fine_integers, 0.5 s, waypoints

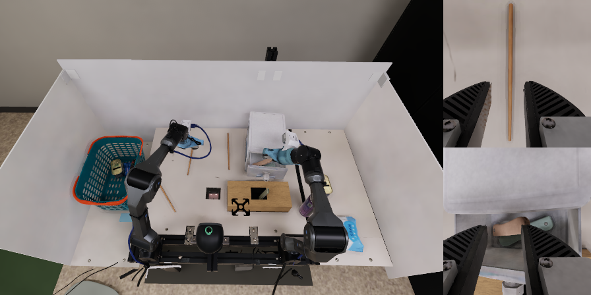R 324 -210 349, 48 32 -82, -7 -92 -39, 35. L 444 161 245, 34 -3 -94, -6 -100 1, 32. Camera -193 -8 1178, 56 1 -83, 1 -100 0
32399,-21012,34899,-26759,2357,-6604,3478,44438,16097,24523,30764,-857,5417,3169

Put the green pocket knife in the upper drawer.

20216,-20001,35556,-28076,1201,-8183,4566,44425,16072,24522,30754,-848,5408,3008
